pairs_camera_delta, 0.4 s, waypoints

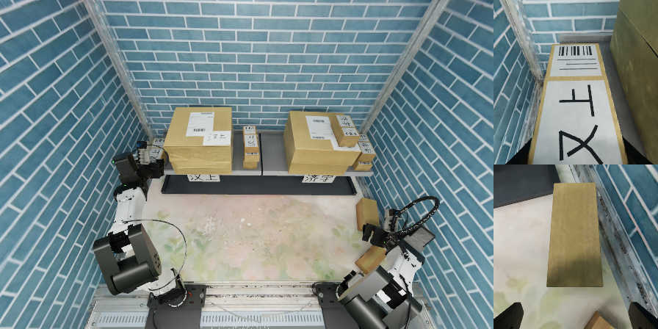R 523 267 807, 18 -6 98, 96 23 -16, 93. L -381 -13 832, -2 -42 91, 100 1 2, 62. Camera 881, 2 -64 -77

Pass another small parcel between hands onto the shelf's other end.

R: position x=+19 y=-18 z=+41 rotation rx=+2.3 ry=+3.0 rz=-0.3 grip=+1 | L: position x=-1 y=+16 z=+23 rotation rx=+1.5 ry=-0.9 rz=+1.1 grip=-40
